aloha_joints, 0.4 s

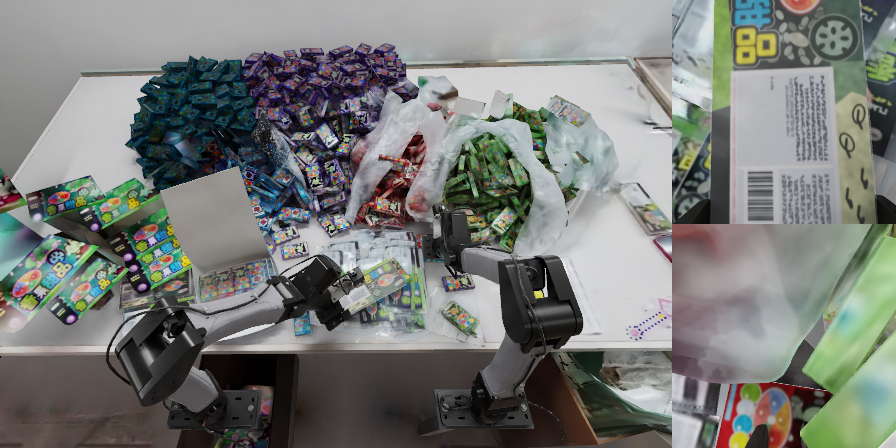R joints 7 104 52 2 2 1, 433 -256 28, 63 6 -77, 9 -100 0, 21. L joints -49 91 51 -17 6 13, 241 17 60, 28 -45 -85, -89 -46 -5, 86. Camera -96 4 917, 56 2 -83, 0 -100 -3
[-0.859, 1.592, 0.890, -0.299, 0.098, 0.219, 0.93, 0.124, 1.816, 0.910, 0.036, 0.029, 0.013, 0.23]

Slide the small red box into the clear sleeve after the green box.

[-0.859, 1.592, 0.890, -0.299, 0.098, 0.219, 0.82, 0.103, 1.786, 0.811, 0.096, 0.009, -0.010, 0.22]
